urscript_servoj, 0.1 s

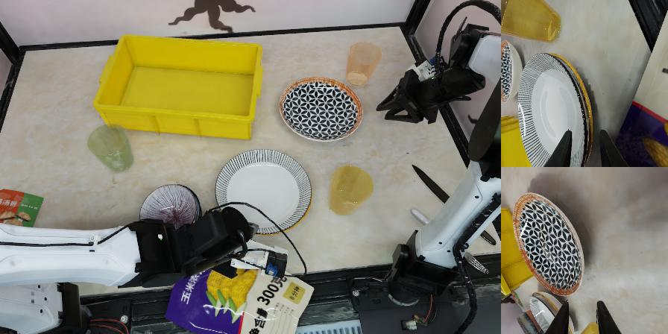R joints -24 104 76 -56 -36 7, 356 -358 98, 29 51 -81, -41 -70 -59, 26. L joints -79 82 34 0 -14 46, 117 -29 63, 39 -58 -71, -74 27 -62, 25. Camera -117 -1 715, 50 -6 -86, -11 -99 0
servoj([-0.4138, 1.8212, 1.3249, -0.9846, -0.6294, 0.1306]) # right
rq_move(183) # right
servoj([-1.3746, 1.4303, 0.5995, 0.0003, -0.2493, 0.8045]) # left
rq_move(185) # left

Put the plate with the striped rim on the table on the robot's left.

servoj([-0.4142, 1.8220, 1.3292, -0.9846, -0.6489, 0.1147]) # right
rq_move(182) # right
servoj([-1.3645, 1.4527, 0.5962, 0.0230, -0.2380, 0.8011]) # left
rq_move(184) # left
